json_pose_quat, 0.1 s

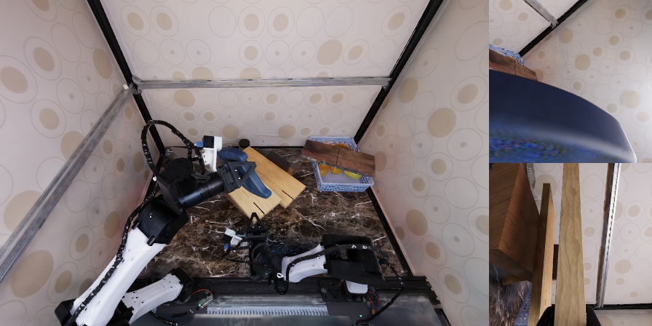R 203 41 199, 100 5 2, -2 0 100, 19. L 215 63 478, 52 -85 -4, -50 -35 79, 28. Camera -121 74 891, 65 0 -76, -1 -100 -1
{"right": {"position": [0.203, 0.041, 0.199], "rotation": [0.492, 0.483, 0.506, 0.518], "gripper": 0.019}, "left": {"position": [0.215, 0.063, 0.478], "rotation": [0.571, 0.719, -0.037, 0.395], "gripper": 0.028}}

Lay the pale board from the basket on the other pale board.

{"right": {"position": [0.193, 0.060, 0.187], "rotation": [0.488, 0.460, 0.523, 0.526], "gripper": 0.000}, "left": {"rotation": [0.570, 0.719, -0.038, 0.395], "gripper": 0.000}}
